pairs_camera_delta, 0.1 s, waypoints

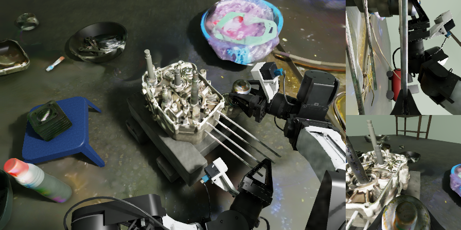R 176 -67 628, -76 -38 53, 62 -68 39, 47. L 214 115 534, 53 -77 35, -10 -47 -88, 5. Camera 738, -8 -58 -81

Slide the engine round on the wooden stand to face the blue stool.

R: position x=+27 y=-3 z=-15 rotation rx=+1.9 ry=+2.3 rz=+2.4 grip=-46 | L: position x=-5 y=+25 z=+20 rotation rx=-1.2 ry=-5.0 rz=+3.0 grip=-5
